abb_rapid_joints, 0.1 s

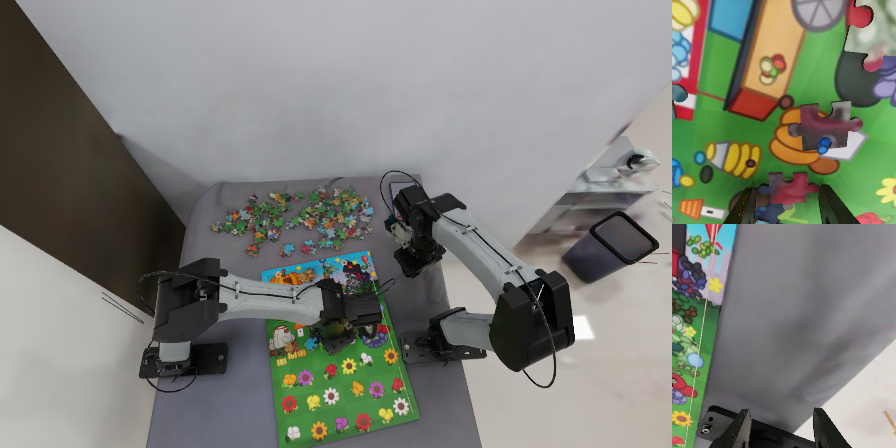R joints 19 71 51 -72 0 -11, 167 -252 93, -3 -1 -100, 51 -86 0, 42. L joints -85 113 76 -53 0 -26, 34 -44 17, 0 0 -100, -86 -52 0, 42. Camera -163 -49 876, 51 -2 -86, -5 -100 -1
T_ROB_R: MoveAbsJ [19.3,70.7,50.8,-71.7,0.2,-11.4], vmax, fine, tool0;
T_ROB_R: g_MoveTo 42.3;
T_ROB_L: MoveAbsJ [-84.8,112.6,76.2,-53.4,0.0,-25.8], vmax, fine, tool0;
T_ROB_L: g_MoveTo 42.3;

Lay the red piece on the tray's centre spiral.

T_ROB_R: MoveAbsJ [19.2,70.3,51.9,-71.6,0.2,-11.0], vmax, fine, tool0;
T_ROB_R: g_MoveTo 43.3;
T_ROB_L: MoveAbsJ [-84.8,112.8,76.3,-53.7,0.0,-25.8], vmax, fine, tool0;
T_ROB_L: g_MoveTo 52.4;
